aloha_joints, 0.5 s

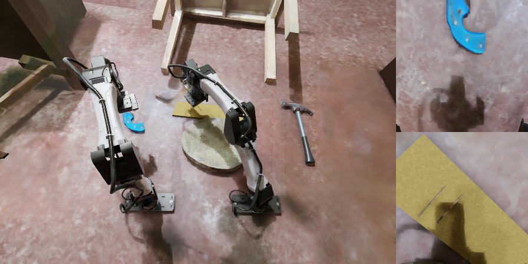R joints 32 137 131 -71 4 -8, 446 41 102, 23 7 -97, 62 -78 9, 1. L joints 20 89 97 -85 0 0, 287 325 243, 21 9 -97, 34 -94 -1, 90. Camera -162 40 915, 48 -1 -88, 2 -100 2
[0.343, 1.558, 1.696, -1.484, 0.001, 0.002, 0.98, 0.550, 2.384, 2.281, -1.244, 0.074, -0.135, 0.02]

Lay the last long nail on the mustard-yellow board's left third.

[0.343, 1.558, 1.696, -1.484, 0.001, 0.002, 1.00, 0.534, 2.490, 2.298, -1.175, 0.080, 0.322, 0.00]
